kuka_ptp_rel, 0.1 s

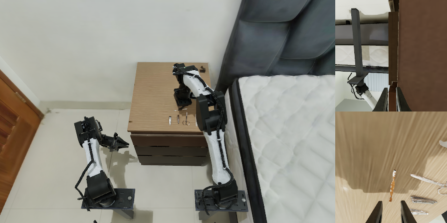R joints 17 141 123 -72 -7 92, 451 -70 515, -2 12 -99, -96 -26 -1, 26. L joints 25 194 134 -89 54 -27, 334 237 271, -10 -95 -30, 99 -10 -1, 12. Camera -157 -20 1374, 56 1 -83, 2 -100 0

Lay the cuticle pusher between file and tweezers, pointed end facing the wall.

R: PTP_REL {A1 -0.02, A2 -0.16, A3 -0.21, A4 0.13, A5 -0.05, A6 -0.34}
R: GRIP(26.4)
L: PTP_REL {A1 -0.03, A2 -0.04, A3 -0.04, A4 0.06, A5 0.00, A6 -0.12}
L: GRIP(12.1)
